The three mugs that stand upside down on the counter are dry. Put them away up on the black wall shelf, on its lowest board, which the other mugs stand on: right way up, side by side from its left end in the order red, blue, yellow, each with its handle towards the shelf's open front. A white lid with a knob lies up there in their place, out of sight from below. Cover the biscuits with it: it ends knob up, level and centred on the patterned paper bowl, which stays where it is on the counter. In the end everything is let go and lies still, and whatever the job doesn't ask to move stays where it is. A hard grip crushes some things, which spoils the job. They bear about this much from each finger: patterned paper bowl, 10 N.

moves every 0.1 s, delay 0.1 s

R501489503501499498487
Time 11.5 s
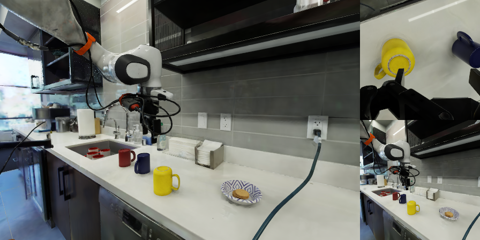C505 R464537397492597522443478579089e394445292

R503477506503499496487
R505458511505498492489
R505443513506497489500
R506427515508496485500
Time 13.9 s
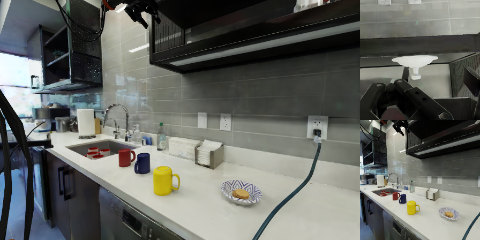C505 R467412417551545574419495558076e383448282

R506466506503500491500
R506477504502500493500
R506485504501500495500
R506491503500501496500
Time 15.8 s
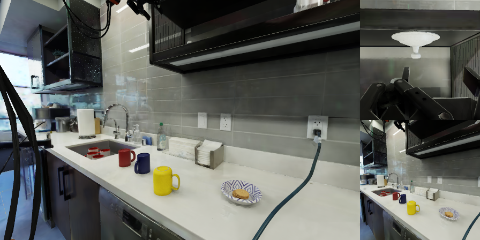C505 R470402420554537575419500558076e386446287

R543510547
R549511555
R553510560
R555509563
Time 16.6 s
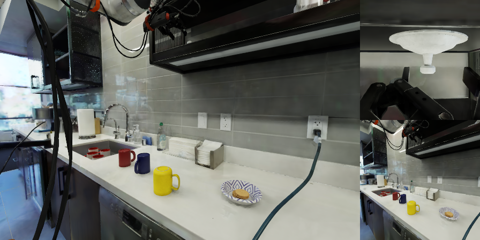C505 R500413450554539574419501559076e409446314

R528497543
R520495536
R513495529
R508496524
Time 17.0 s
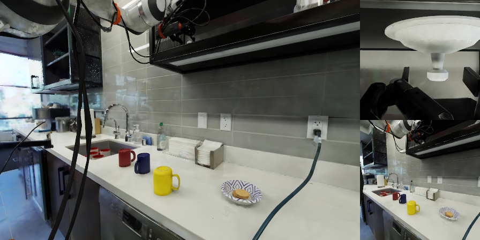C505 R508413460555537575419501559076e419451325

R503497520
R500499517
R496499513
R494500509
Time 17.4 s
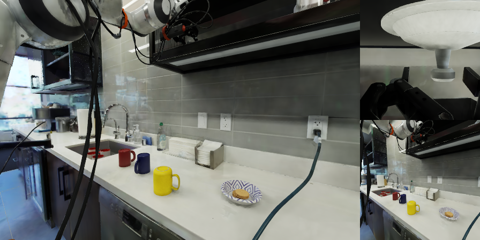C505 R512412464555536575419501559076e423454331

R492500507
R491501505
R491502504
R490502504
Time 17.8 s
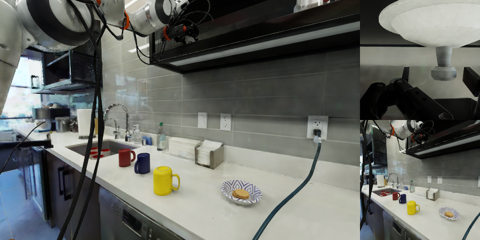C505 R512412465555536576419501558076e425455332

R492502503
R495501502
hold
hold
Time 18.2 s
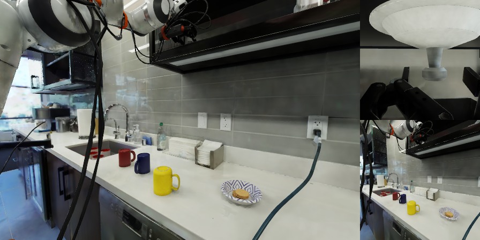C505 R510412466554538576418500558076e424456333

R502501499
hold
hold
hold
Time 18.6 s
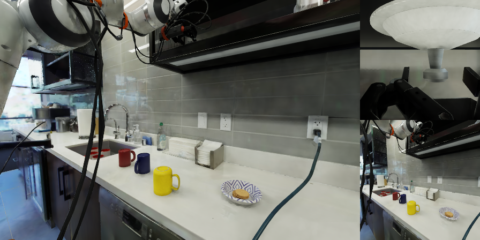C505 R510412466554538575419500558076e424456333

hold
hold
R500500500500499500460
R500500500500499500460
R500500500500499500460
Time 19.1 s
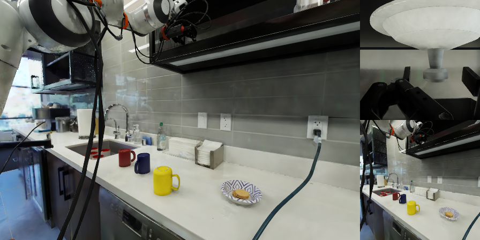C505 R510412466554538575419500558069e424456333

R500500500500499500460
R500500500500499500460
R500500500500499500460
R500500500500499500466
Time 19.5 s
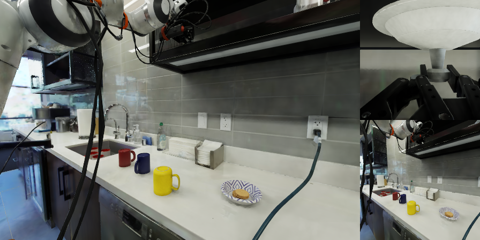C505 R510412466554538575419500558033e424456333

R500500500500499500467
R500500500500499500467
R500500500500499500467
hold
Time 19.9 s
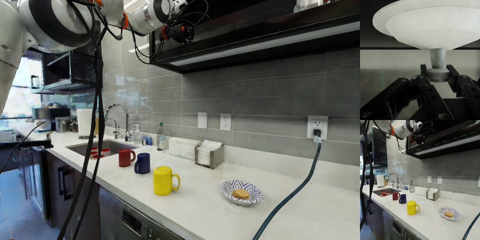C505 R510412466554538575419500558033e424456333

hold
hold
hold
hold
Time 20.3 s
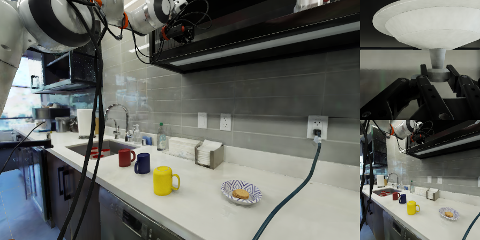C505 R510412466553538576418500558033e424456333

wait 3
R499495500
R499490500
R498485499
R498481497
R491483489
R484486480
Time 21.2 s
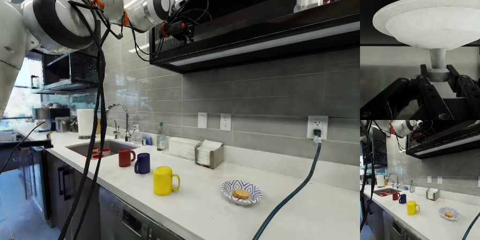C505 R510409465553538576418500557033e425456333

R474489468
R466491455
R458491439498503500490
R452493427497506500490
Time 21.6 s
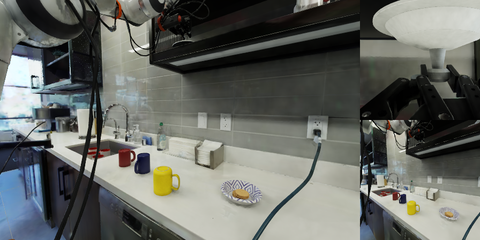C505 R503403457553537577418500557033e418451326

R456499414496515502490
R462506405495524504490
R478523399494535504490
R489535398494541504490
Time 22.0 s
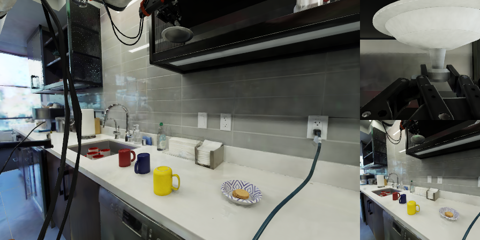C505 R492399435563541566428502569033e404445310

R505553408495543503490
R516565418497544502490
R527575432498542501490
R534579443499539499490
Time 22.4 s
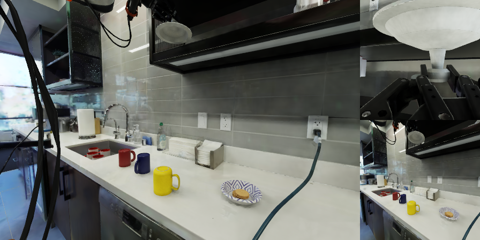C505 R494411415580547538456504590033e393444301

R538580454499535498490
R540578461500532497490
R541575467501528496490
R542572473502525495490
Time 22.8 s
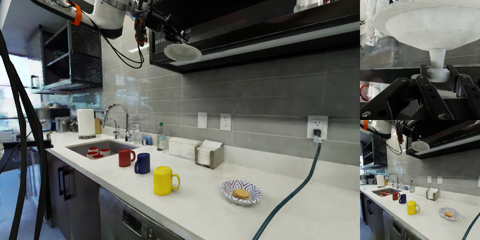C505 R505436404587549508487507599033e389445302

R543571479502522494490
R544571482502520494490
R543571485502518494490
R542571486502517494490
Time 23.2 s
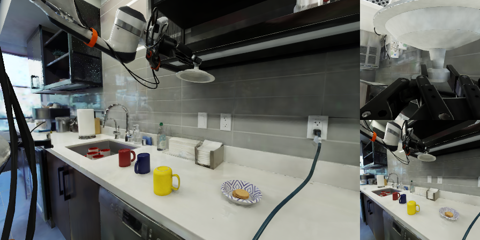C505 R519464399587547488510507599033e395445308

R541570487502515494490
R540570487502514494490
R539571487502513494490
R538571487502512494490
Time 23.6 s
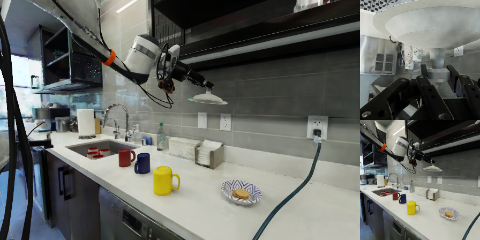C505 R530485395586546477522507597033e404445312

R537572488502511493490
R537573488502510493490
R536573488502509493490
R535574487503508493490
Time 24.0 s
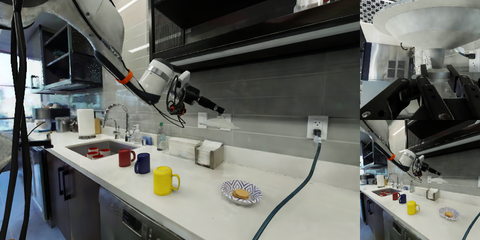C505 R542512391583544467534506594033e420449318

R534573487502508493490
R532573488502507493490
R529568491502506492490
R527563494502505492490
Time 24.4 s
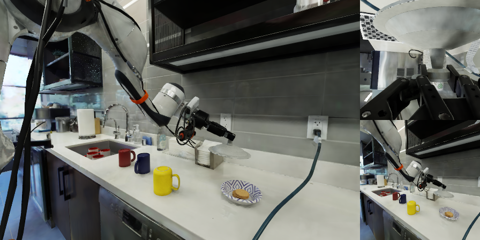C505 R550537385581543461541505591033e434456322

R525554497501504492490
R523547500501503492490
R521538502501501493490
R519532503501500493490
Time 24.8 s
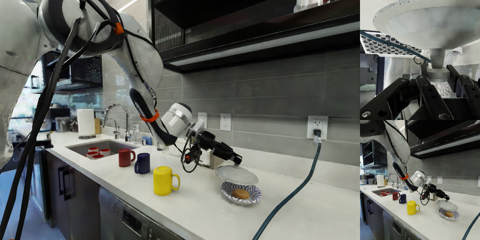C505 R555554382581542458544504590033e443462326

R516523503501500493490
R514517504501500494490
R510506506501499494490
R508498507501499494490
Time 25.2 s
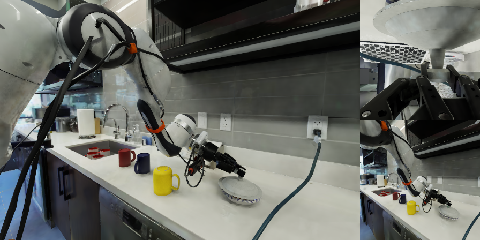C505 R558564381580542458545503589033e448467328

R507493507501499494490
R506491506501499494490
R505492506501499494490
R505493505500499494490
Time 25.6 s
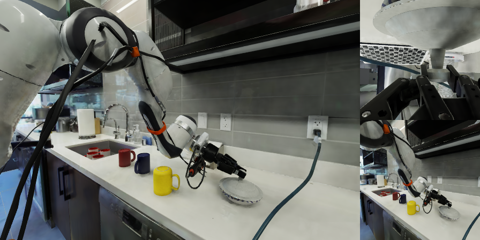C505 R559565381581541458545503589033e449468329

R504494504500499495490
R502496503500500496490
R501498501
hold
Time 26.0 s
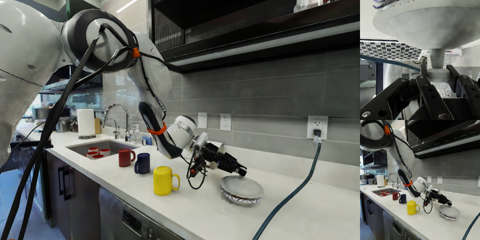C505 R560563383583537459544500590033e449468330

hold
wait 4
R499502499
R498504498
R498506498
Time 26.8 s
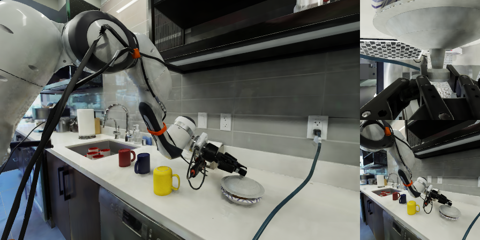C505 R560563382583537458545500589033e449469330

R497507497
R498507497
R498507498
R498506498
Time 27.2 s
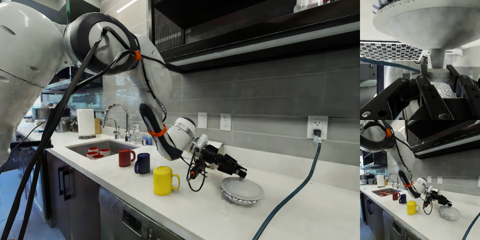C505 R560565382583537458545500589033e450469331

R498505498
R498504499
R498505499
R498504499
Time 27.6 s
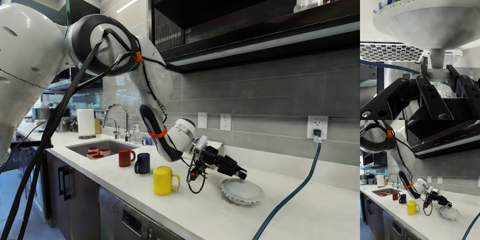C505 R560566382583537458545500589033e450470331

R498504499
R498504499
R498504499
R498504499
R498504499
R498504499
R498504499
R500500500
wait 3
R500500500500500500540
R500500500500500500540
R500500500500500500540
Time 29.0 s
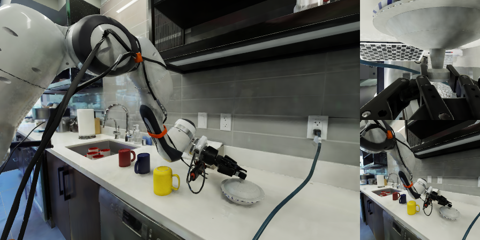C505 R560566382583537458545500589037e450470331

R500499500500500500540
R500497501500500500539
R500496501500500499529
R500496501500500499520
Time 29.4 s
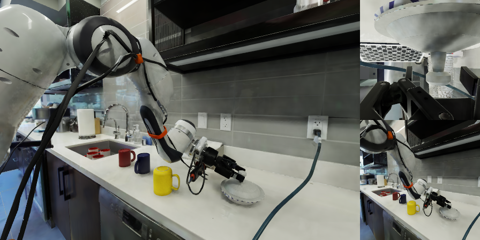C505 R559567382583537458545500589074e450470331

R501496501500500499511
R501496500
R501496500
R501496500
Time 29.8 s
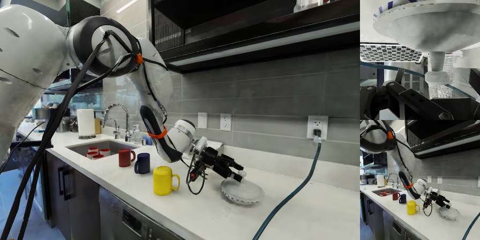C505 R559567382583537458545500589089e450470331

R500497500
R500498499
hold
hold
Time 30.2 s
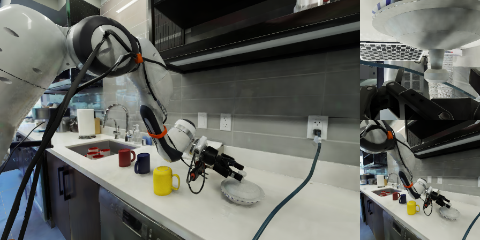C505 R560566382583536458545500589089e450470331

hold
R492491503
R485481507
R472467513498498501500
R461457517495497503500
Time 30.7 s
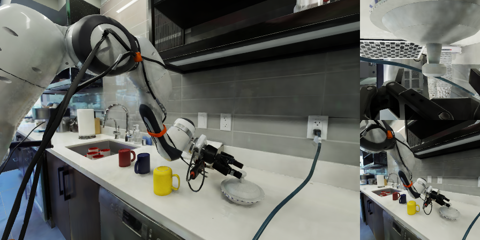C505 R559562385584535459544499590089e447468332

R446453524485491506500
R436452529476485507500
R431461532468480508500
R431470531463477508500
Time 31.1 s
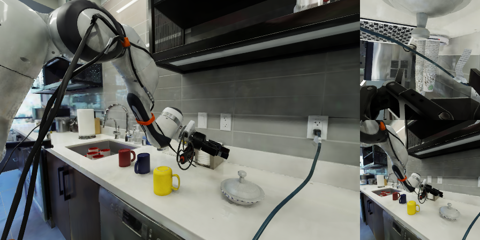C505 R547549395588531464534512593089e439462331

R434480529461476507500
R438485527459475506500
R442489526459474504500
R445492525458474502500
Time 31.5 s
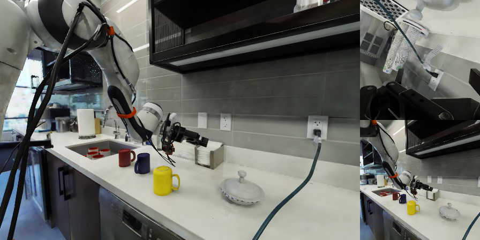C505 R528542407594525476509547588089e429456331

R446495523458474500500
R447498522458474499500
R447501520458475497500
R448504519458475496500
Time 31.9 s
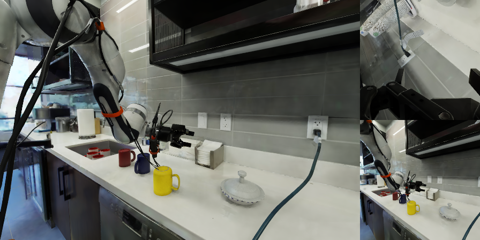C505 R512540416598518493490578562089e422453330

R448507517458475495500
R449509515458475494500
R449511513458475492500
R449513511458475491500
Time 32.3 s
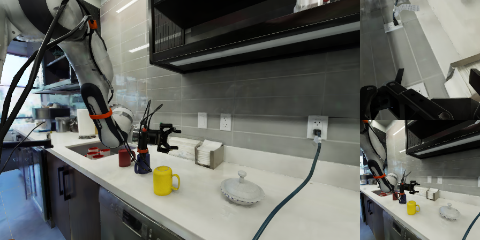C505 R497542422599512510486596522089e417452329

R448515509458475490500
R447516508459475490500
R446516506459476488500
R446516504459476487500
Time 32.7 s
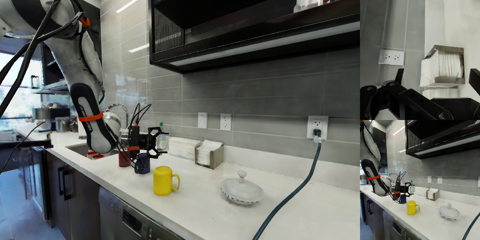C505 R482547426595510530497598480089e412450327

R445517502460476485500
R445517501461476484500
R445518498461476483500
R445519497462476482500
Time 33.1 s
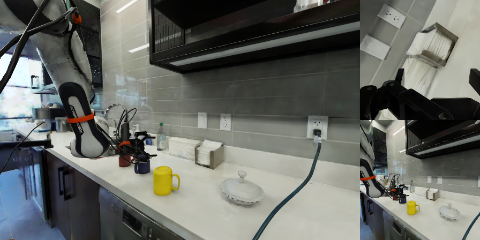C505 R465553428586511550523579443089e408449325

R445519494463476480500
R445519492464476479500
R447518490466477479500
R449517488469478480500
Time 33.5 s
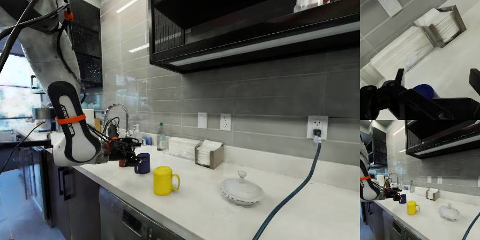C505 R451558428577514563549551429089e404448322

R454514486473480481500
R458512485476482482500
R464509485480484484500
R469508486483486485500
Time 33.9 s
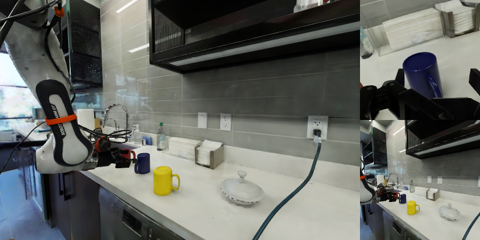C505 R438563425567518572569521431089e400447319

R475506487487488488500
R479505489489490490500
R485503492492493494500
R490501495495496497500
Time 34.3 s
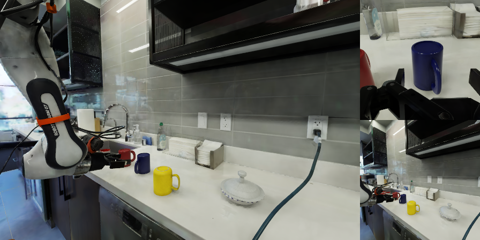C505 R431565421561519577578503438089e397446317

R494500497496498499500
R495501498497498499500
R496501498
R496502498
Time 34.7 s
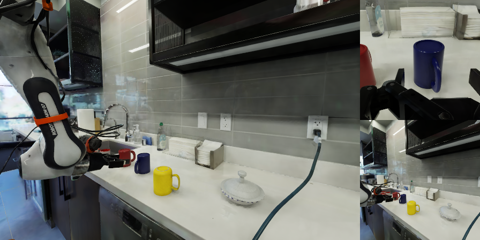C505 R430565421560519578579501439089e397446316

R497501499
hold
hold
hold
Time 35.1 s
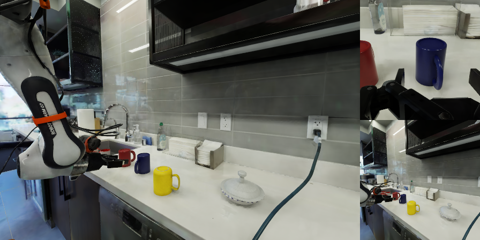C505 R429565420559521578580500440089e396446315

R502501500
hold
hold
hold
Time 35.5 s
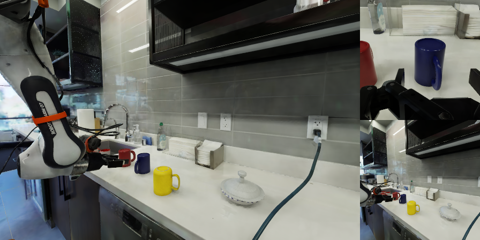C505 R429565420559521578580499440089e396446315

hold
R505506507
R511510513
R521518523
R529525533
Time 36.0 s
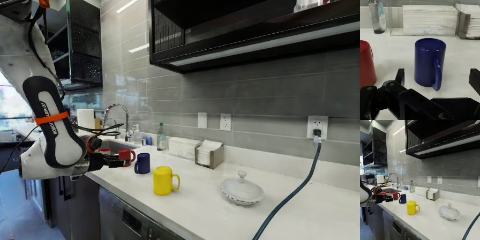C505 R430565421558521579581499441089e397446316

R534531540
R535536543500503502500
R532535541500503502500
R528532539
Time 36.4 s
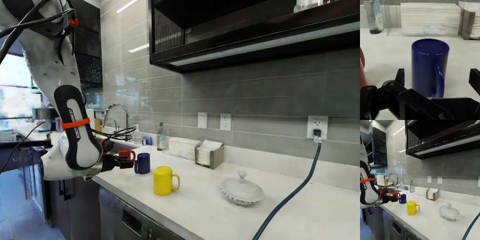C505 R439570430558521579581499441089e407449326

R522527533
R518522528
R512516520
R508511513
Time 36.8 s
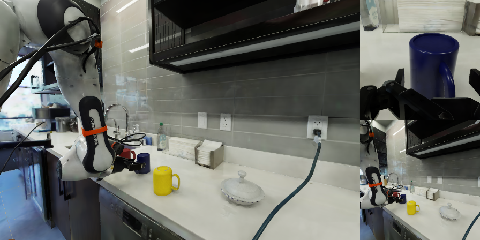C505 R444576438558522578580501440089e416454335

R505507508
R504505505
R503504504
R503504504
